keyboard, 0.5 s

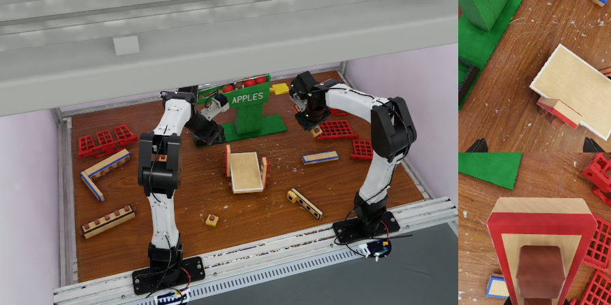R 287 1028 1069, 9 89 45, 82 -32 47, 31. L -32 992 974, 50 81 30, 65 -13 -75, 70. Camera 1164, 1 74 67, 100 -1 0

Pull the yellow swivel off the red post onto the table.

R> a12 r25 w17 i12 e11 j11 x31 L> d17 r21 w4 q16 l11
